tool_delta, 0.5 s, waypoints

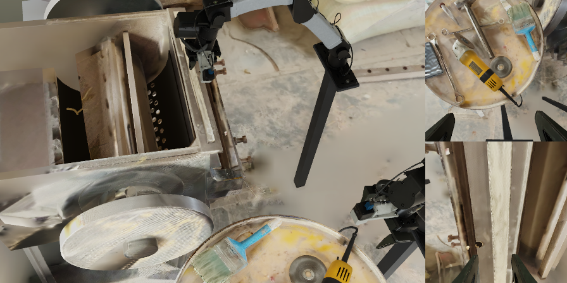R -49 1287 1056, -23 97 -4, -95 -24 -21, 39. L 356 1112 451, -47 87 -17, -30 3 95, 92. Camera 1433, 0 85 52, 100 0 0

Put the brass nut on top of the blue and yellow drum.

R442406468482519566501 L500500500
